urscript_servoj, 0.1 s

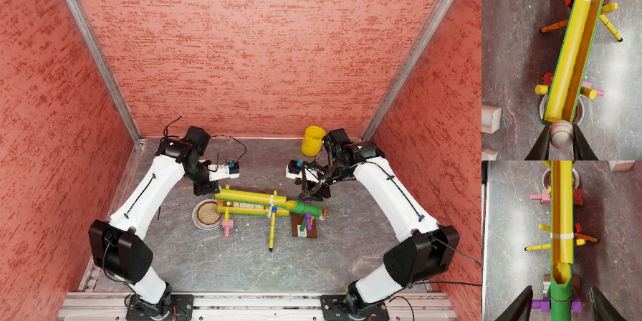R joints 14 92 92 -77 -34 -66, 291 -132 236, 6 58 -81, 100 -9 1, 53. L joints -20 94 95 -75 19 58, 307 136 223, 14 -39 -91, -98 -18 -7, 23. Camera -116 61 883, 63 -1 -77, 0 -100 1
servoj([0.2529, 1.5977, 1.6131, -1.3368, -0.5934, -1.1591]) # right
rq_move(111) # right
servoj([-0.3503, 1.6360, 1.6543, -1.3005, 0.3270, 1.0079]) # left
rq_move(192) # left

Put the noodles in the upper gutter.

rq_move(110) # right
servoj([-0.3637, 1.6412, 1.6110, -1.2430, 0.3187, 0.9859]) # left
rq_move(199) # left
